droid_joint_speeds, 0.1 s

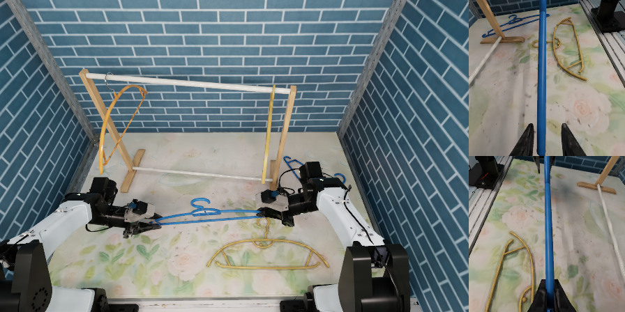R joints 3 79 55 -56 -57 -88, 240 -154 181, 6 84 -54, 99 3 16, 7. L joints 1 80 45 -46 62 88, 233 159 140, 8 -88 -46, -99 -2 -12, 28. Camera -135 -65 881, 65 -1 -76, -1 -100 1

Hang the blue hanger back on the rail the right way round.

[0.00, 0.00, 0.00, 0.00, 0.00, 0.00, 1.00, 0.01, 0.01, 0.02, -0.08, -0.01, 0.07, 0.71]
